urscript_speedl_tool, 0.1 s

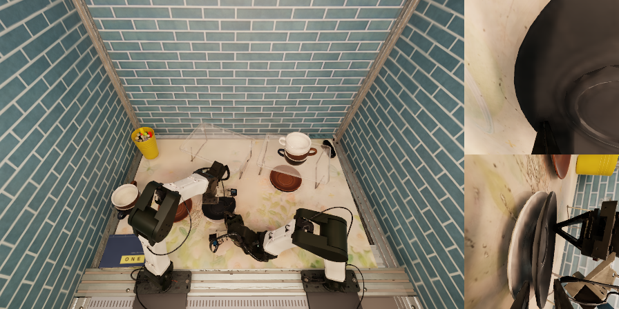R -19 839 368, -45 41 79, -20 -91 35, 27. L -92 858 473, -1 95 30, -1 30 -95, 0. Camera 892, 0 76 65, 100 0 0

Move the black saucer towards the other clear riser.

speedl(in_tool([0.000, 0.000, 0.000, 0.00, 0.00, 0.00]), a=5) # right
rq_move(181) # right
speedl(in_tool([0.000, 0.000, 0.004, -0.03, -0.03, 0.01]), a=5) # left
rq_move(255) # left
